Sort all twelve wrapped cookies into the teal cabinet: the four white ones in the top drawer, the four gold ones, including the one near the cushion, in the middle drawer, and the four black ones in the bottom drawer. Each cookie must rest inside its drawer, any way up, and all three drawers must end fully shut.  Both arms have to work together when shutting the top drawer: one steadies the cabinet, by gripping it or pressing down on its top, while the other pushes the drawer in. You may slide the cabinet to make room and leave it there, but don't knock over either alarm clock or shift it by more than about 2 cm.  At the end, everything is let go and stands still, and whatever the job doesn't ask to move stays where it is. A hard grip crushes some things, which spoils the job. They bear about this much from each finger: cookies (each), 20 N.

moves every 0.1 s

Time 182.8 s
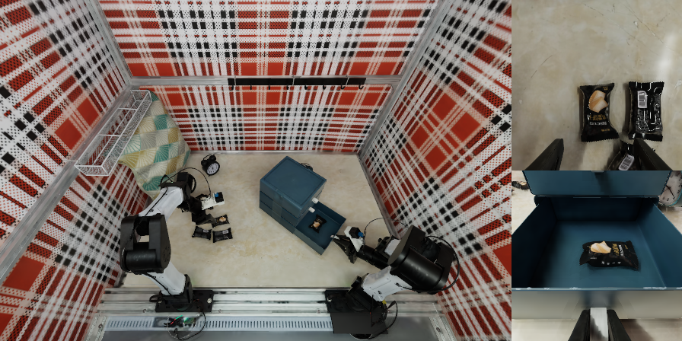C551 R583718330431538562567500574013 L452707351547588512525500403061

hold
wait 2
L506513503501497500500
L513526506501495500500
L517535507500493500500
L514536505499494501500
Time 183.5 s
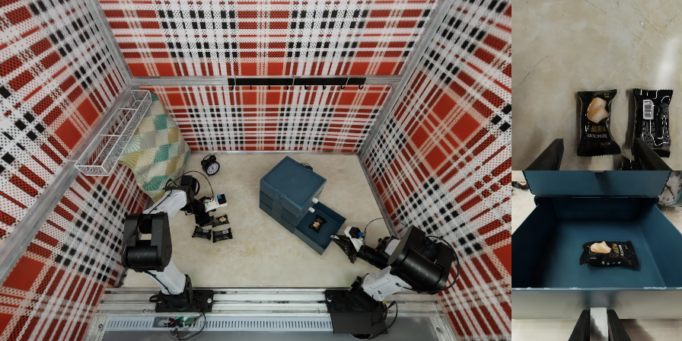C551 R583718330431538562567500574013 L455712352547587513528499404061

L506530506501495501500
L500523507503496502500
L499521504503498502500
L499521503502498502500
L499522501
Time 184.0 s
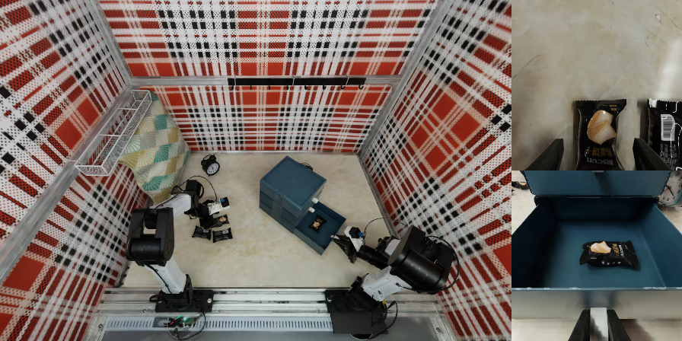C551 R583718330431538562567500574013 L457720353548587515530500405061

L499518500
L499513499
L499508499500499502495
L499507498500499502495
L499507498499499502495
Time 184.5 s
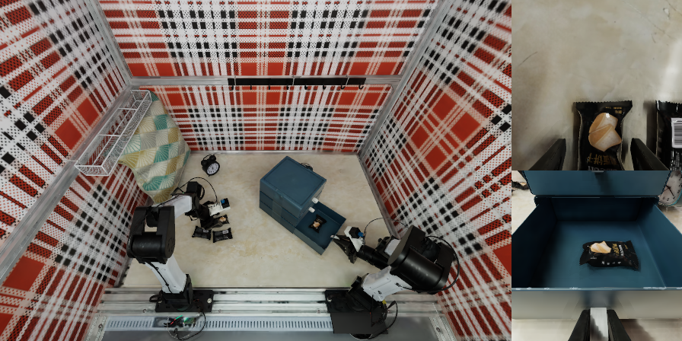C551 R583718329431538562567501574013 L457723354548587516530500405056

L499507497499499502495
L498507497499499502495
L498505497499500502495
L499502499500500502495
L500501500500500501495
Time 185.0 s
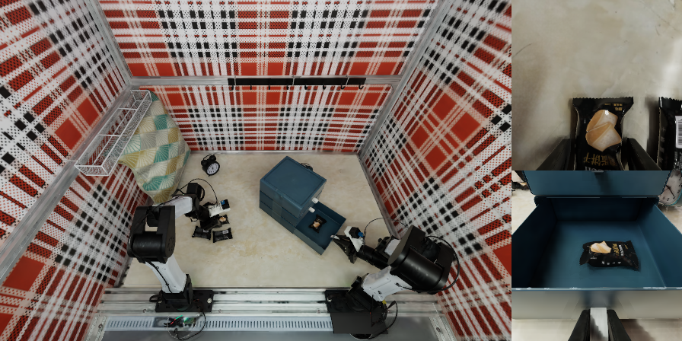C551 R583718329431538562567501574013 L456725353546588515532500405047

L500500500500500500495
L500500500500500500495
L500500499500500500495
L500500499500500500495
L500499500500500500495
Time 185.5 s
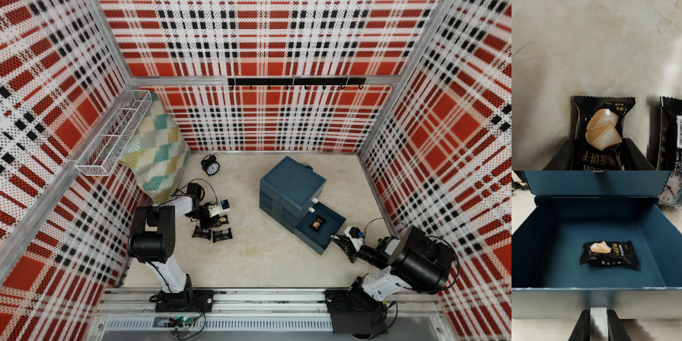C551 R583718329431538562567501574013 L456725353545588515532500405041

L500499500500500500495
L500499500500500500495
L501480501501500500508
L501462500
L506441497
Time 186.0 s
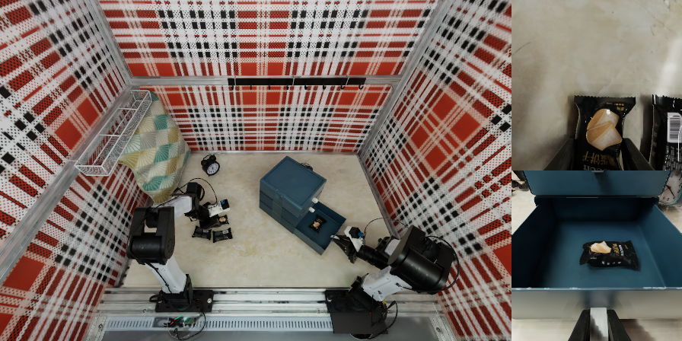C551 R583718329431538562567501574013 L456721352545588514532499405040

L511426497
L511442494
L507465490
L502487490495499500500
L500493493496499500500
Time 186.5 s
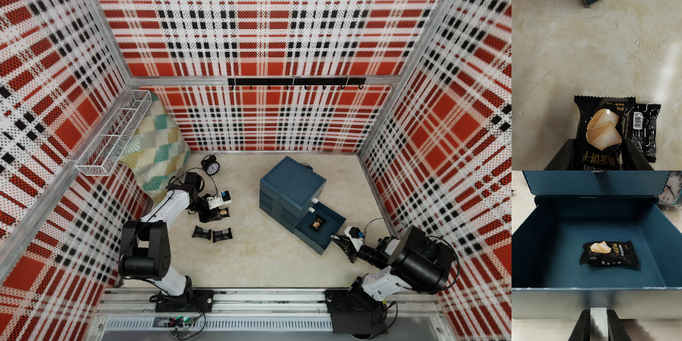C551 R583718329431538562567501574013 L459706351545588516531501405040

L501492499
L501491502
L501491503
L501491503
L501492503
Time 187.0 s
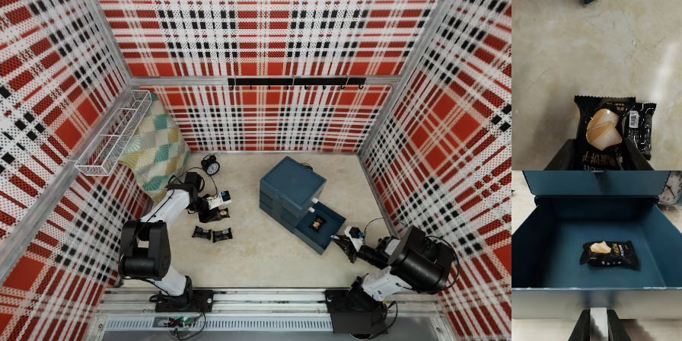C551 R583718329431538562567501574013 L459705351545588515532500405040

L500494502
L500496501
L500497501
L500497501
L500498501
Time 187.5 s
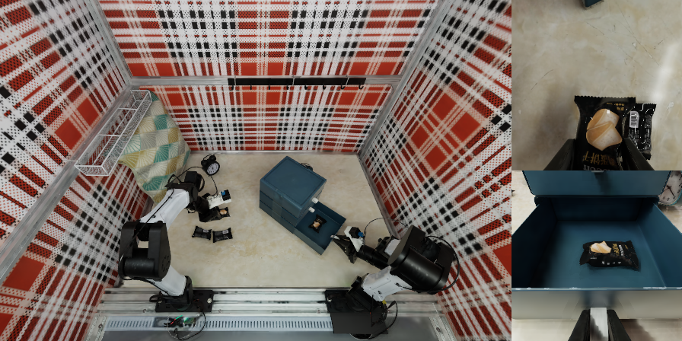C551 R583718329431538562567501574013 L459704351545588515532500405040

hold
hold
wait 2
L512499491500499500500
L524499482499498499500
L533499474499497499500
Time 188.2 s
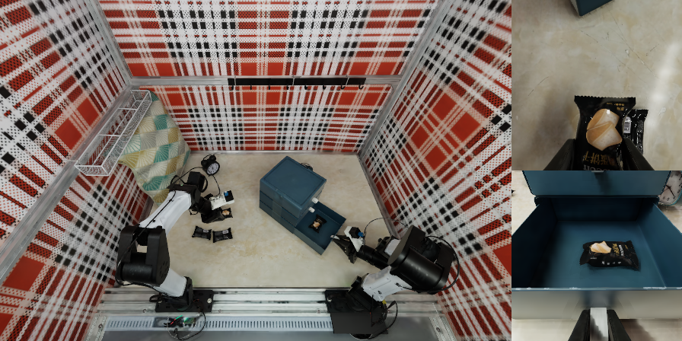C551 R583718329431538562567501574013 L464702348546587516531501405040

L534502471497495499500
L532505473497492499500
L531506476497491500500
L531506476497490500500
L532504478498490500500
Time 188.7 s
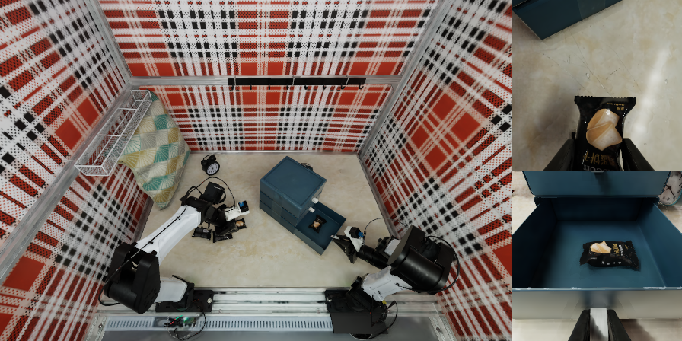C551 R583718329431538562567501574013 L479701335546587515533499405040

L531504479498489500500
L532505481498489500500
L532505483498489500500
L533505484499489500500
L534505486499488499500
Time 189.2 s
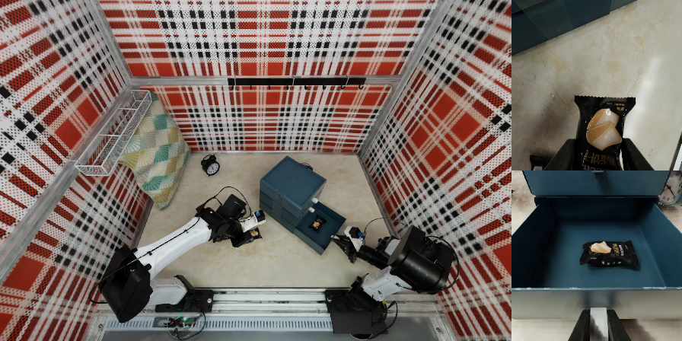C551 R583718329431538562567501574013 L494700324546588515537496407040

L536504488499488499500
L536504491499488499500
L539504495500488500500
L543500499501488499500
L546497502502489498500
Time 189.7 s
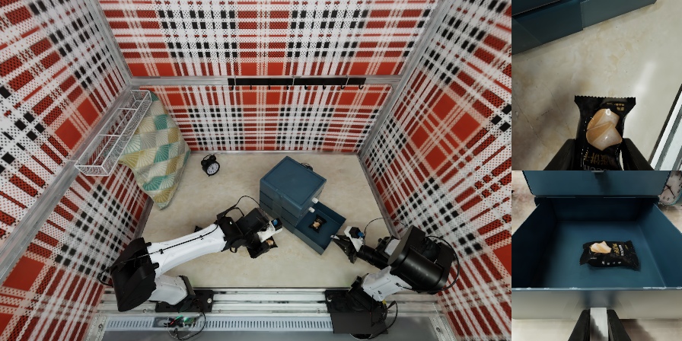C551 R583718329431538562567501574013 L509701316544589515543494410040

L547497505502489497500
L547498507501489498500
L547499507501490498500
L547500508501490498500
L547501508501491498500
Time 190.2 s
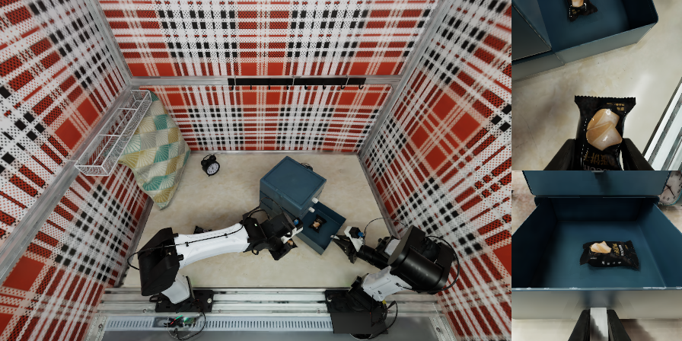C551 R583718329431538562567501574013 L527698314544588518549493413040

L546502508501491499500
L545503512501491499500
L544505516500492500500
L541507518500492501500
L538510523500492501500
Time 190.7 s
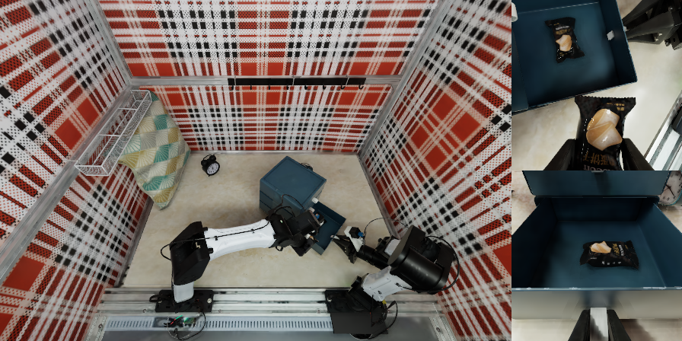C551 R583718329431538562567501574013 L547696318546586521555490417040

L535513526500493502500
L533514528500493502500
L532515531500493503500
L530517533499493503500
L528518536499493503500
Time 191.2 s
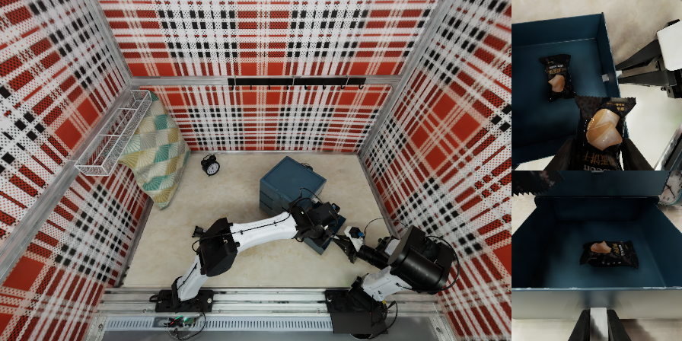C551 R583718329431538562567501574013 L562696325547586522559488420040

L524526537500494503500
L522533535500494503500
L521538532500495503500
L518542528501496502500
L513543524502497501500
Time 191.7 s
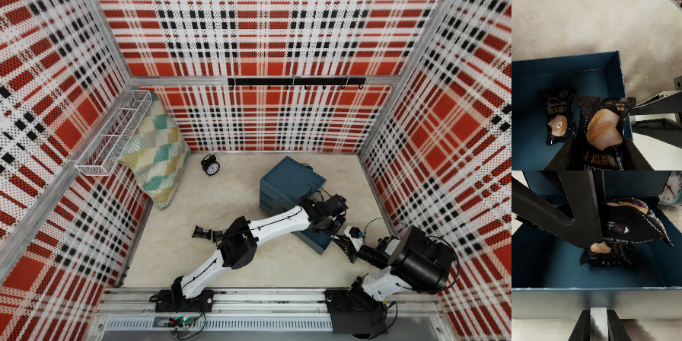C551 R583718329431538562567501574013 L573703337546585524563488423040

L508540520502497500500
L510534519503498498500
L510531519504498498500
L508532517503498499500
L505532515503498500500
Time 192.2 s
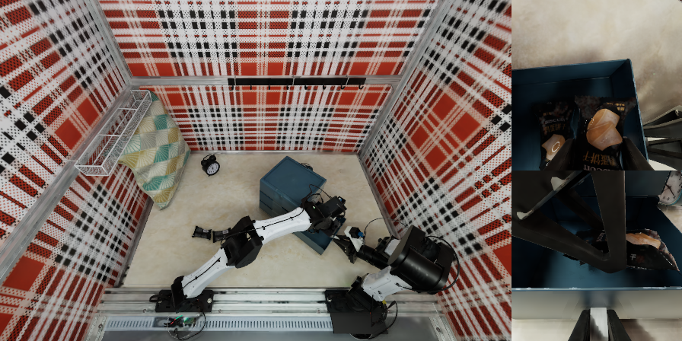C551 R583718329431538562567501574013 L577709340548584526563487424040

L504531514502498501500
L503529514502498501500
L503529514502498502500
L503528515502498502500
L504524516502498501500
